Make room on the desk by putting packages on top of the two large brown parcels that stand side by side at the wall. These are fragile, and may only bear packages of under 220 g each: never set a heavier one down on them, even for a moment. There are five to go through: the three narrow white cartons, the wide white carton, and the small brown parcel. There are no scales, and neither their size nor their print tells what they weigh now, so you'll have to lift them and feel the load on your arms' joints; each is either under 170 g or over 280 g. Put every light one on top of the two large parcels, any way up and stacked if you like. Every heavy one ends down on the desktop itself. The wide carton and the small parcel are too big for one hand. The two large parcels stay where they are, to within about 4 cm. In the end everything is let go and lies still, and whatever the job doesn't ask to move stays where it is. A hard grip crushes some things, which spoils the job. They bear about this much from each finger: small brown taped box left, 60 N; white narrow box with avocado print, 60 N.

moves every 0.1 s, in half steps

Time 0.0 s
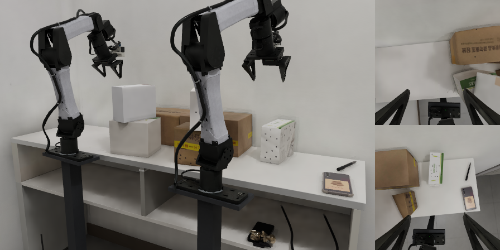C512 R566515504527588540584500445092 L416518604524589538583502444092

R489500501502496501500 L505496489
R477498502502494499500 L510492476502502499500
R444492508507484498500 L525482444505504495500
R415482511512478495500 L537472414508506492500
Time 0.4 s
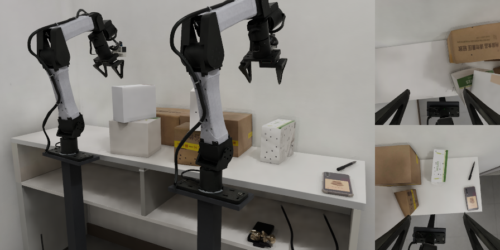C512 R561517505523588541586500450092 L420518599526589537581501441092

R387474512519472492500 L554470388513504489500
R375472513520468493500 L562478380514502487500
R370476514520468495500 L570496382512496487500
R374478515519470497500 L573508393512490485500
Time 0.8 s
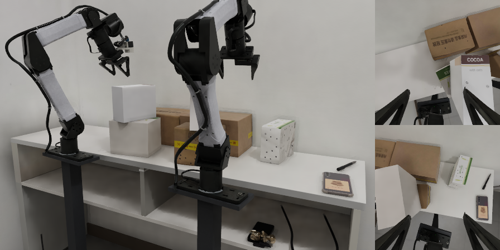C512 R541514508516584552595501469092 L432515578536585538572501430092

R379480512517474496500 L561502400514484485500
R383480511517476496500 L545490406515480483500
R404490510516484496500 L517476426515478481500
R425500511516490496500 L500468444516478479500
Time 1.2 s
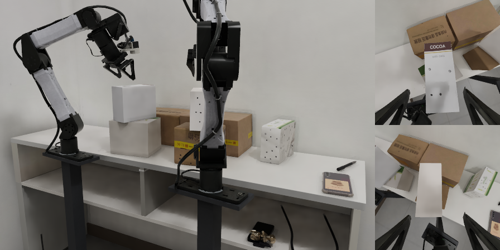C512 R518512511503579561600502493092 L441517557541582540567503425092

R458514512511500497500 L493474471514478479500
R480524511509506496500 L496480491510480476500
R500520508507508498500 L500492508507482481500
R507514504505508497500 L498504514505486487500
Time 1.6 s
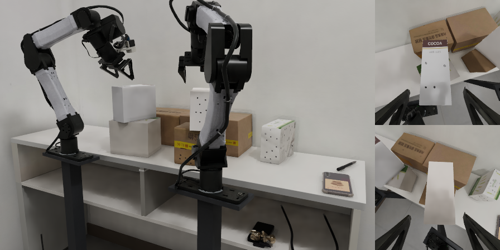C512 R511518514502578563600501496092 L441517552543578546571502430092

R508500500507506498500 L501502513504492491500
R506494500506504500500 L499498510503494495500
R504490499506502500500 L498492508503496495500
R504488499506502500500 L500492506503496495500
R504490499506502500500 L500492506503496495500
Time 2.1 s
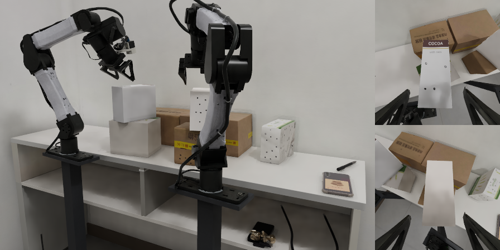C512 R511519514503578563600500495092 L441518552543577547572502431092

R504488499506502500500 L498492508503496495500
R504490499506502500500 L498492508503496495500
R504490499506502500500 L498492508503496495500
R504490499506502500500 L498492508503496495500
R504490499506502500500 L498492508503496495500
R504488499506502500500 L498492508503496495500
R505492497 L500494506
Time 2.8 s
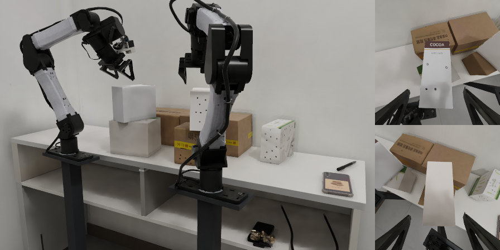C512 R511518514503577564600501495092 L441517553544576548573501432092

R504492499 L501496502
R504492499
R504492499
R504492499
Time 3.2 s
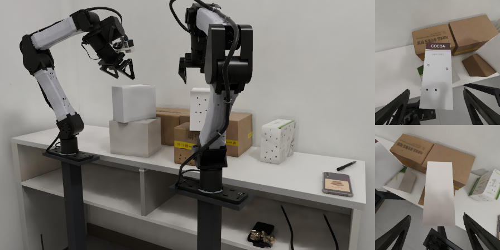C512 R511518514503577564600501495092 L441517553544575549574501433092

R504492499
R502494499
R502494501
R502496501
R502496501
R502496501
R502496501
R502496501
R502496501
R502496501
R502496501
R502496501
hold
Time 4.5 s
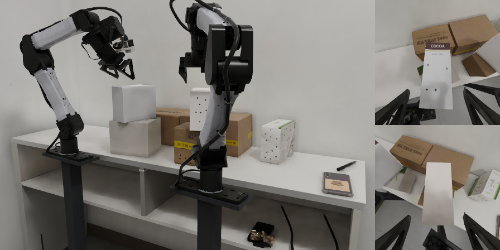C512 R511518514504576565600500494092 L441517553544575549574501432092

hold
R501506502 L499508502499502502500
R501514504 L499516502499504502500
R502540507 L501538504499506502500
R503560513 L499552504499510502500
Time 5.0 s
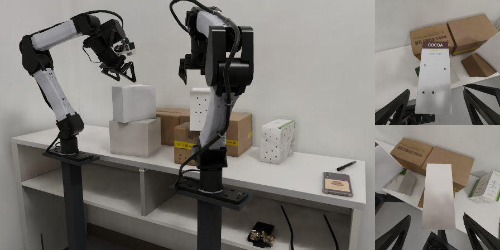C512 R511519515503574567600501494092 L442519553545574549573500432092

R504574517 L496566507499508504500
R503578519494498500500 L496572507498508506500
R500568515494496500500 L497564505498506506500
R497556512494496500500 L497552503497504505500
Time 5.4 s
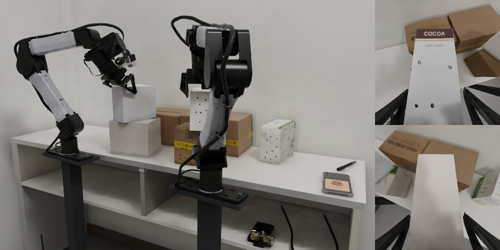C512 R513531519505575566600501491092 L442531554547574548571501430092

R495536505496494501494 L498534501497504503494
R496526501496494501494 L498522501497504503494
R496516499496494501489 L496512501497502503489
R496512499498494501489 L496506501498502501489
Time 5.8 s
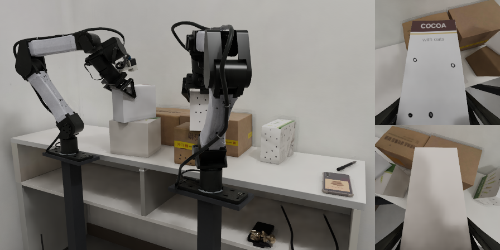C512 R513534520505575566600501492080 L442534555546575548571502430080

R496508499498494501489 L498504501496502501489
R494508498496494501489 L498504501496502501489
R495508497496496501489 L498504499496502501489
R497508497496496499489 L499504498498502501489
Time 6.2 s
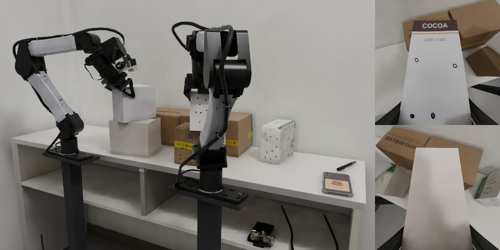C512 R512535520504575566600501492069 L442534555546575548571502430069

R497508497496496499489 L498504499498502501489
R497508497496496499489 L498504499498502501489
R497508497496496499489 L498504499498502501494
R497508497496496499494 L498504499498502501494
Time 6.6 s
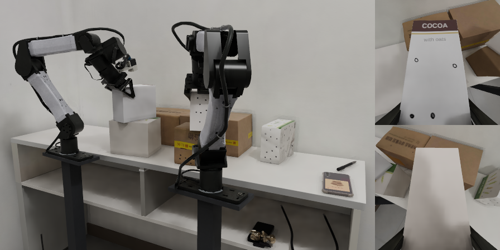C512 R512535520504575566600501492066 L442534555546575548571501430068

R497508497496496499494 L498504499498502501494
R499500498498498499494 L498494499498502501504
R501490498498500499504 L501486498
R500468500 L501464498
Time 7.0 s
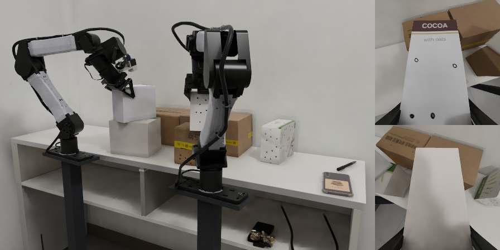C512 R512534520504576565600501493066 L442534555546575547571502429068

R500446500 L501440498
R499428504 L504422499
R499416510506500500500 L510414501501498490500
R498416514514500502500 L509428504501498490500
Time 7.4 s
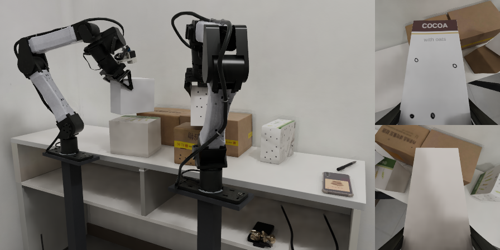C512 R513530518505581559600499493066 L441526554544577546570503428068

R500422516518500503500 L507442504503498490500
R501442513514500502500 L505460505502498492500
R499454512512500501500 L505470505502498492500
R499460512512500501500 L505474505502498492500
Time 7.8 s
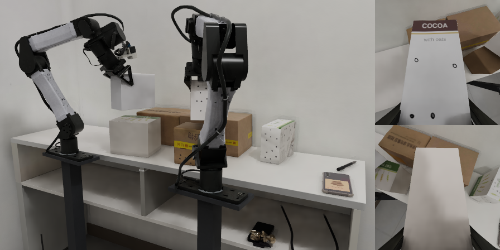C512 R513526519505580560600499493066 L442522554545577546570502428068

R499460510514502502500 L503476505502498492500
R499460510514502502500 L503476505502498494500
R499460510514502502500 L505476505502498494500
R501460511514502502500 L505476505502498492500
